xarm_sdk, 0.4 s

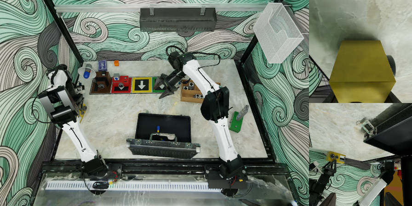R 369 25 162, -31 70 -64, -86 -49 -12, 58. L 330 497 62, -25 4 -97, -18 -98 1, 53. Camera -136 26 888, 52 2 -85, 1 -100 -2
right.set_servo_cartesian([368.9, 25.0, 162.1, -169.2, 49.1, -52.1])
right.set_gripper_position(539)
left.set_servo_cartesian([329.8, 496.7, 61.6, 179.5, 14.9, -10.3])
left.set_gripper_position(497)

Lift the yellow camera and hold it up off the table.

right.set_servo_cartesian([369.0, 24.9, 162.0, -169.4, 49.2, -52.2])
right.set_gripper_position(545)
left.set_servo_cartesian([328.2, 496.0, 62.6, 179.4, 15.4, -10.3])
left.set_gripper_position(338)
